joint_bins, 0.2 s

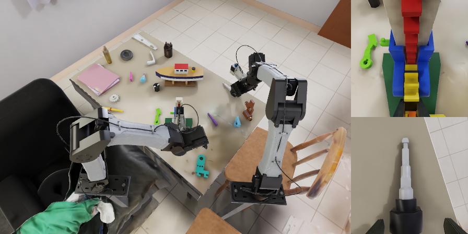R joints 0 125 95 -40 -11 -32, 492 -278 39, 32 19 -93, 55 -83 1, 67. L joints -72 100 63 -37 -46 -67, 221 13 100, 74 3 -67, 3 -100 -1, 14. Camera -189 0 857, 53 3 -85, 5 -100 -1

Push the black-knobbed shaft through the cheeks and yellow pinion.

128 130 128 130 128 128 188 128 128 128 128 128 128 0
